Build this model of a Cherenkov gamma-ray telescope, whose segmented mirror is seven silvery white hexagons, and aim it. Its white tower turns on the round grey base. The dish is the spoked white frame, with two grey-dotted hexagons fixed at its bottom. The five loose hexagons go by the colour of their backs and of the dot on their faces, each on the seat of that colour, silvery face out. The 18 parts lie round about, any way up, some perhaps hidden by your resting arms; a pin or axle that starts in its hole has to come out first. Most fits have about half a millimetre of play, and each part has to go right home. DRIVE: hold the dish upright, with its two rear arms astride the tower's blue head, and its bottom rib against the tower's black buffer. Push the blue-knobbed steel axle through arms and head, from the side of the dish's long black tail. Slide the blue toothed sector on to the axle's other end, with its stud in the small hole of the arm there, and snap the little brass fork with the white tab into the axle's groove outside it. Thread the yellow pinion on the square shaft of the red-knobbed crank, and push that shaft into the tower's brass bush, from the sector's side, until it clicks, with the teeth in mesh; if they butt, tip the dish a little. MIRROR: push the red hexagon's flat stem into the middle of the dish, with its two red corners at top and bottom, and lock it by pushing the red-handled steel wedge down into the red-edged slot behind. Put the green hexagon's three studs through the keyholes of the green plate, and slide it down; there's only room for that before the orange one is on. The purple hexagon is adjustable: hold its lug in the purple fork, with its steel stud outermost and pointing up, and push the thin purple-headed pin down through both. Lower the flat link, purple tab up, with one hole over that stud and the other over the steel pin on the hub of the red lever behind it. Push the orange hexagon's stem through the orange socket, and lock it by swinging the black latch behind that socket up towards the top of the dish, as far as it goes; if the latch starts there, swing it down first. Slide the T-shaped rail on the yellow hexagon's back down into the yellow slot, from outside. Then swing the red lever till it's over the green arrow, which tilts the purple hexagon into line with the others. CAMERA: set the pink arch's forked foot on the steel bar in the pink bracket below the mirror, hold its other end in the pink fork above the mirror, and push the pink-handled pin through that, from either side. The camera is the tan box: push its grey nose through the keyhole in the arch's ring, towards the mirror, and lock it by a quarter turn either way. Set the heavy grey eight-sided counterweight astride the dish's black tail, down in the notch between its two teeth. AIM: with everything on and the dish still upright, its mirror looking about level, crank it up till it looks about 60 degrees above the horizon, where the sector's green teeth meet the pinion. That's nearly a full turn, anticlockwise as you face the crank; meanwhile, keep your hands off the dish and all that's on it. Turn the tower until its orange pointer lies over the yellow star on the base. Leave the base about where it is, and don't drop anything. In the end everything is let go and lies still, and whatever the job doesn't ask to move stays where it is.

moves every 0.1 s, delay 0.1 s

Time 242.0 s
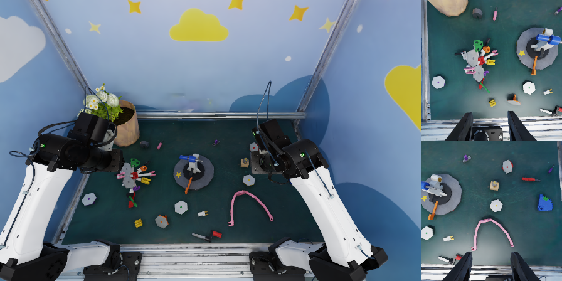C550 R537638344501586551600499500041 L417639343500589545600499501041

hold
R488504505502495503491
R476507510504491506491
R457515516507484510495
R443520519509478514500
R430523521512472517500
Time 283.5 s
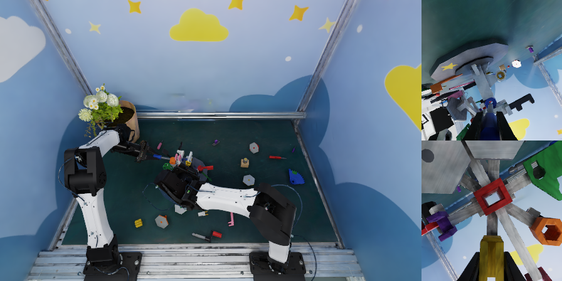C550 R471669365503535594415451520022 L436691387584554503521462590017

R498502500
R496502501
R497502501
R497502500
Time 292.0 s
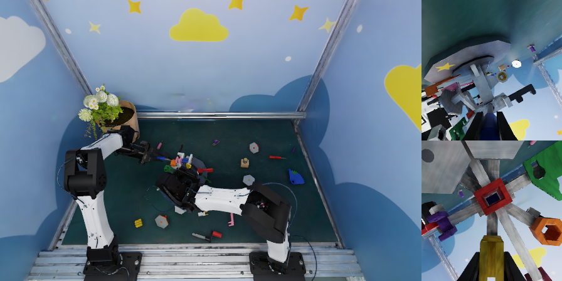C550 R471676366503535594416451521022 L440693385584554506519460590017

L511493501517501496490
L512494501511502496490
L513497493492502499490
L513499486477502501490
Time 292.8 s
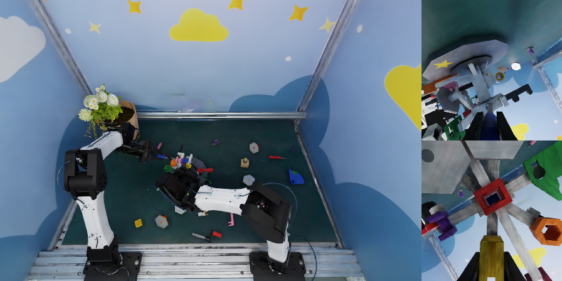C550 R471676366503535594416451521022 L440691387582557504520465592017

L518501492501502496490
L519501492510503494490
L519501492510504495490
L519500493506505497490
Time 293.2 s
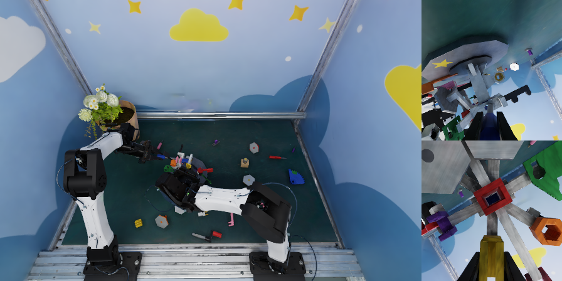C550 R471676366503535594416451521022 L440691386583556508517463591017

L519500493501505497490
L519500493500505497490
L519500493500505497490
L519500493500505497490
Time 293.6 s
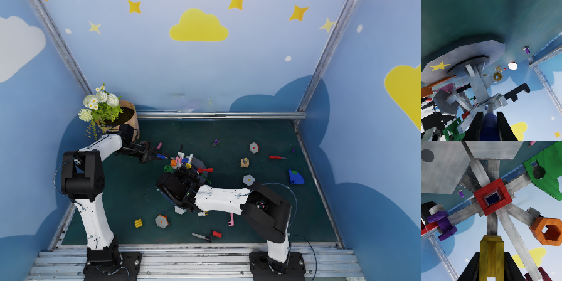C550 R471676366503535594416451521022 L440691386583555510516460590017

L519500493500505498490
L519500493500505498490
L519500493499505498490
L519500493500505498490
L519500493500506498490
L519500493500506498490
L519500493499505498490
L512500495499504498490
L507500496499503499490
L504500498500502499490
L501500499500502500490
L499500500500501500490
L496500500
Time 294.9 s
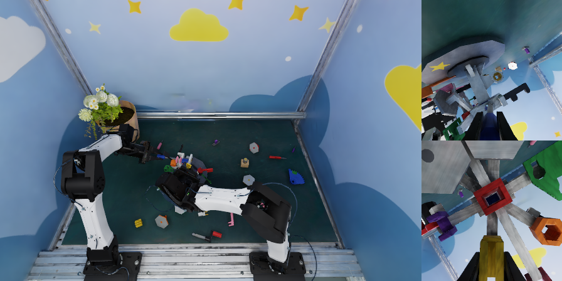C550 R471676366503535594416451521022 L440691386583555510516459590017

L495500501499500500490
L493500502
L491500504
L492500504
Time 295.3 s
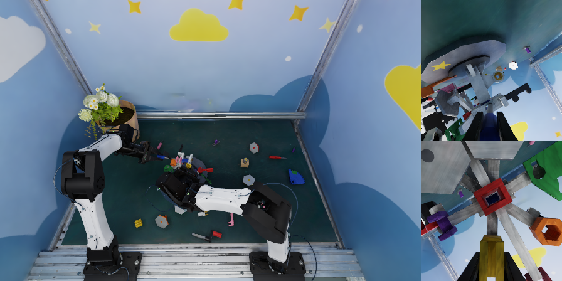C550 R471675366503535594416450521022 L440691386583555509517460590017

L493501504
L494504504
L494504504
L495504504
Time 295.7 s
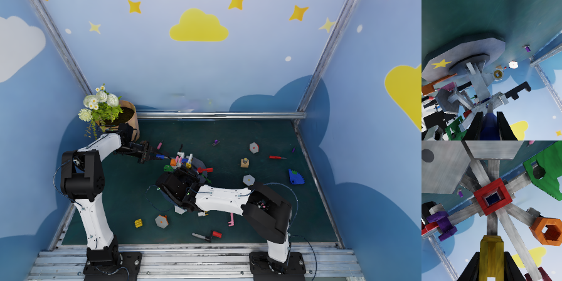C550 R471675366503535594416450521022 L439690386583555509518459590017

L495504505
L495504504
L497503502
hold
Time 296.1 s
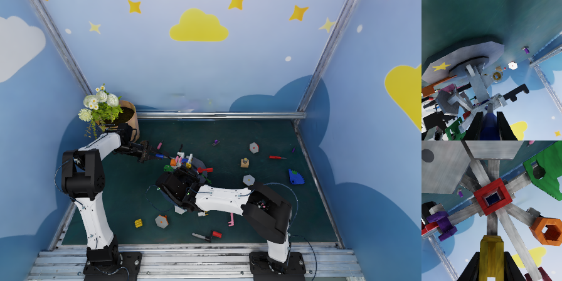C550 R471675366503535594416450521022 L438691387583555509517460590017

hold
hold
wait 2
L501499498501502499490
L500497495501505498490
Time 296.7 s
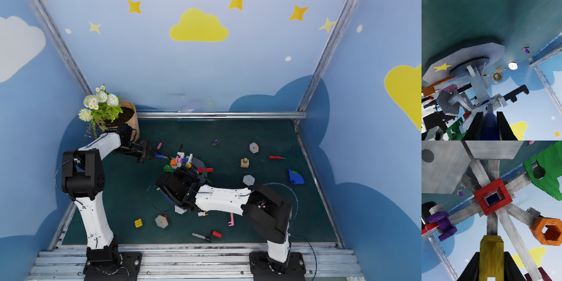C550 R471675366503535594416450521022 L438691387583555509517460590017

L500497495501504498490
L500499496500503499490
L500500496
L500500497
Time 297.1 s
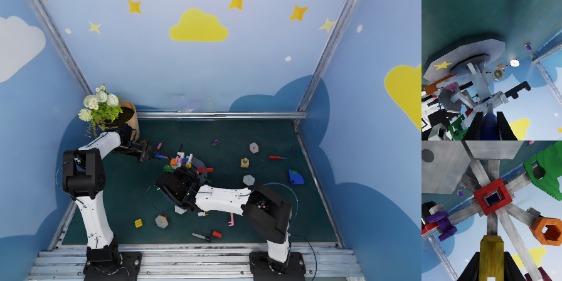C550 R471675366503535594416450521022 L438690386584554506520459589017

hold
hold
hold
hold
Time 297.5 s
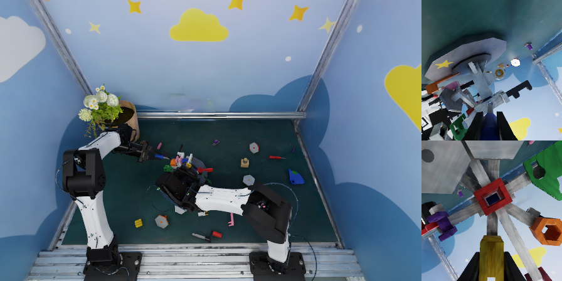C550 R471675366503535594416450521022 L438690386584554506520459589017

hold
L501501500
L503501500
L503501500
L503501500
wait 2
L503501500
L504501501501500499490
L506501499
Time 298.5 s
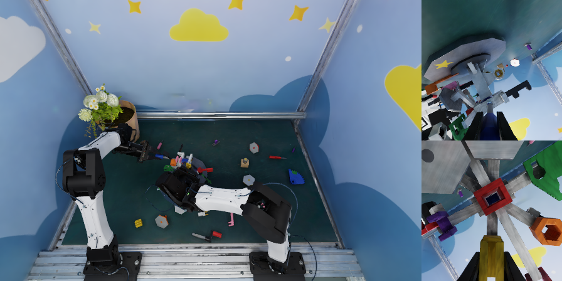C550 R471675366503534594416450521022 L438690386584554506520458589017

L509501498
L511500497
L511498497
L509495499510500498490
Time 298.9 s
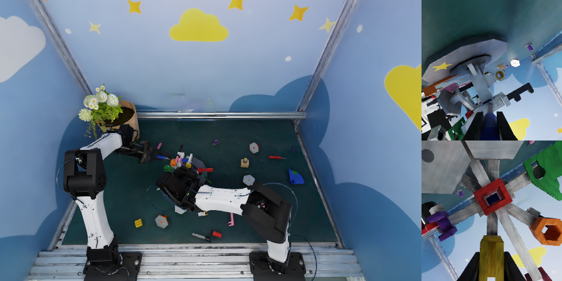C550 R471675366503534594416450521022 L440692386584553506519459589017

L509493500518501497490
L510491499518501497490
L511487500514502498490
L509486497498501501490
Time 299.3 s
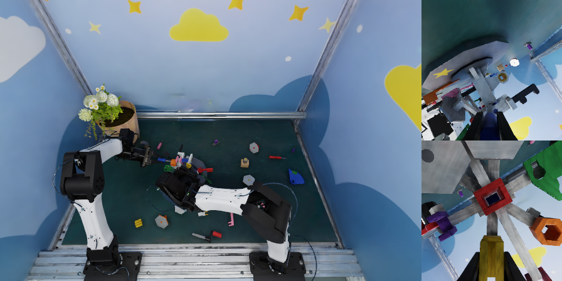C550 R471675366503534594416450521022 L441694384585551510518452586017

L505487491483501504490
L506486495478501505490
L508488500478501504490
R500502499 L509489500486501501490
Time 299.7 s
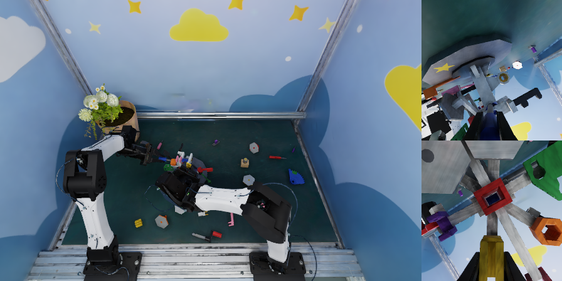C550 R471675366504534594417449521022 L442693385583556504520463591017

R500502499 L509489498494501499490
R500502499 L510489495505501496490
R500502499 L511489495513501495490
L511489495513501495490
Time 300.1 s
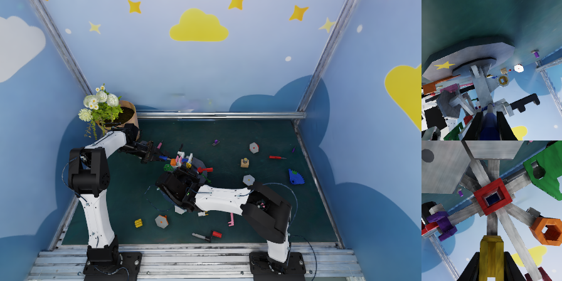C550 R471675366503534594416450521022 L442694386582557502520468593017

L511485497510502496490
L512484499507503497490
L511484499505503497490
L511484498505503497490
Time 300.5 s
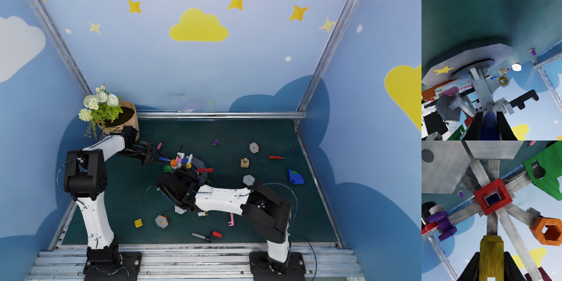C550 R471676366503535594416450521022 L442694385583556506518462591017

L511485497505503497490
L511485498504503497490
L511485498504503497490
L510486497502503496490
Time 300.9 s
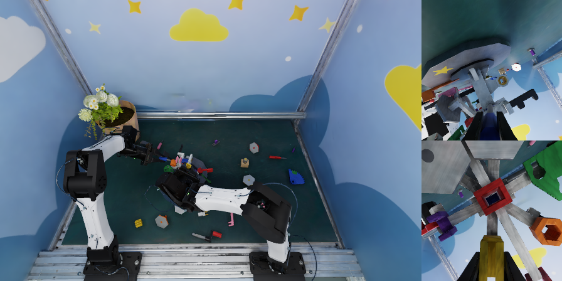C550 R471676366503535594416450521022 L442694385582556507519461590017

L510488497502502496490
L509489497501502496490
L510489497500502495490
L510490496500502495490
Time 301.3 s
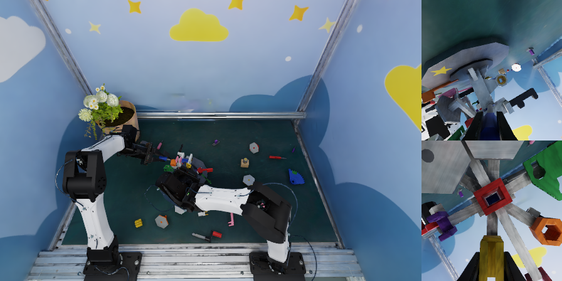C550 R471675366503534594416450521022 L442693386581557508520459589017

L509490496500502495490
L509490496500502495490
L510490496499502495490
L510490496499502495490
L509490496499502495490
L509490496499502495490
L510490496499502495490
L503494498500501497490
L499497500500501498490
L495500501500500499490
L492502502500500500490
L492502502
L489502502
L486502502498499501490
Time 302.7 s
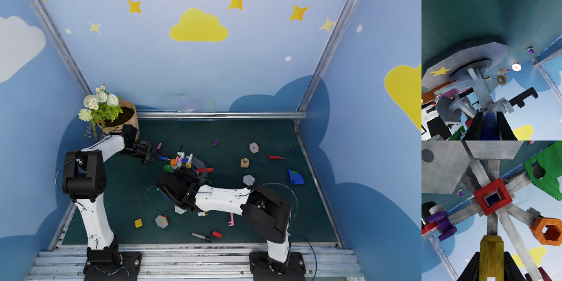C550 R471675366503534594416450521022 L442693386581557509521457588017

L486502501497499500490
L483503503497498500490
L481505504496497500490
R500503499 L480506505496496500490
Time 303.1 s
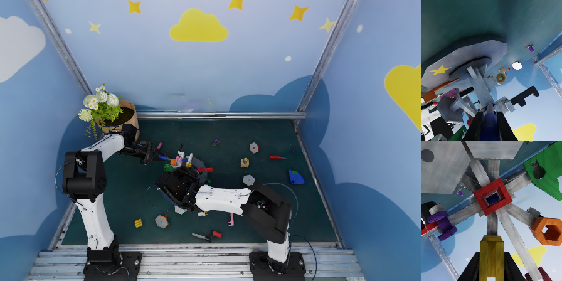C550 R471675366503534594416449521022 L442692386581557508522456587017

R500503499 L482507504496497500490
R499504499 L483508503495497500490
R500504500 L483508504495496500490
R500504500 L483508504495496500490
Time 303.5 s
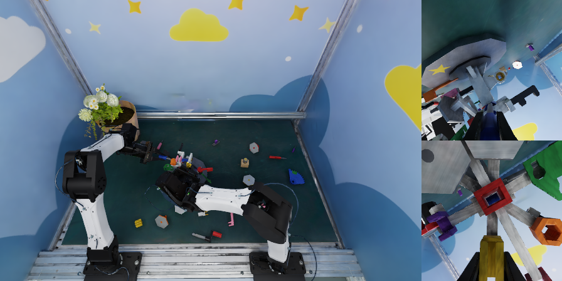C550 R471674366503533594417449521022 L442691386581557508523455586017

R500504500 L483509503495496500490
R500504499 L484508504496496500490
R500503499 L489508503498497501490
L495510501498499503490
